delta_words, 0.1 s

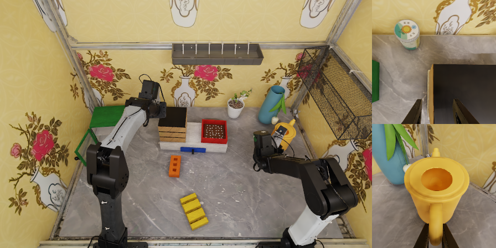R 406 787 550, 61 42 67, 73 2 -68, 15. L -124 684 657, 13 76 63, 99 -11 -8, 38. Camera 894, 0 76 65, 100 0 0

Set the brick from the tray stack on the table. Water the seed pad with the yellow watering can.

R down 18 near 2 tipaway 0 close 15 L right 0 close 1
